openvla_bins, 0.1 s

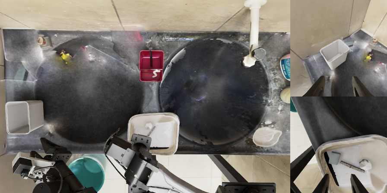R -23 179 809, -4 -2 100, 23 -97 -2, 36. L -314 152 645, -71 -55 44, 59 -80 -4, 46. Camera 873, -1 6 -100

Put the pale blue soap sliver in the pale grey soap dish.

128 128 129 127 128 128 102 128 128 128 128 128 128 126
